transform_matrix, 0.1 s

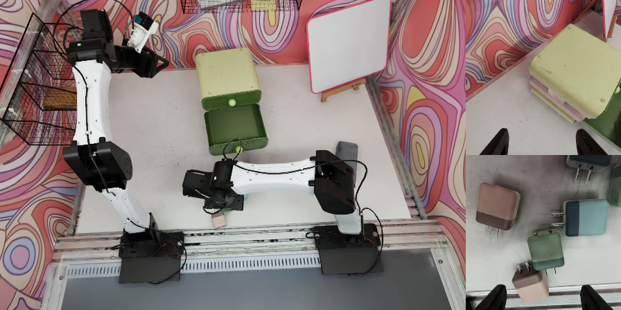R 108 70 81, 17 1 -99, -10 -99 -2, 64. L 457 242 342, 57 -57 -59, -70 -72 3, 60. Camera -188 39 933, 47 0 -88, -4 -100 -2
right matrix: 0.981 -0.102 0.167 0.108 -0.105 -0.994 0.006 0.070 0.165 -0.023 -0.986 0.081; gripper: 0.064
left matrix: 0.439 -0.698 0.566 0.457 -0.399 -0.716 -0.574 0.242 0.805 0.026 -0.592 0.342; gripper: 0.060

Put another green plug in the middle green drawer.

right matrix: 0.981 -0.101 0.166 0.109 -0.100 -0.995 -0.016 0.067 0.167 0.000 -0.986 0.073; gripper: 0.065
left matrix: 0.439 -0.698 0.565 0.457 -0.399 -0.715 -0.574 0.242 0.805 0.027 -0.592 0.342
